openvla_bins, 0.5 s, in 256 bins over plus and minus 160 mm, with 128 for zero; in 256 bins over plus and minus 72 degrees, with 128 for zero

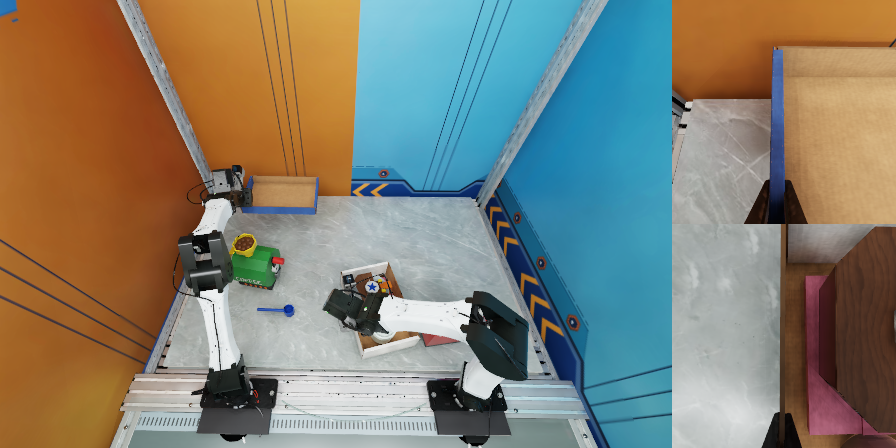R 49 272 841, -9 22 97, 97 -19 14, 2. L -349 -107 1063, 1 -18 98, 100 1 -1, 9. Camera 882, 0 -64 -77

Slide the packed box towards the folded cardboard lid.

104 82 160 129 105 103 0 128 128 128 128 128 128 0
